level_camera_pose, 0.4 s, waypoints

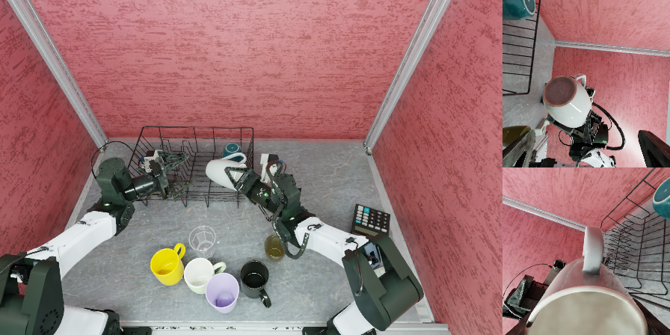R -46 637 486, -77 6 64, 29 92 25, 79. L -172 606 480, 88 5 47, 1 -100 10, 97. Camera 879, 1 78 63, 100 -1 0
R489659371423506564529592525079 L457651370588505547501400510097

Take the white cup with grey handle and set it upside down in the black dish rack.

R489651370423495564523591534038 L457654371587507548501401512098
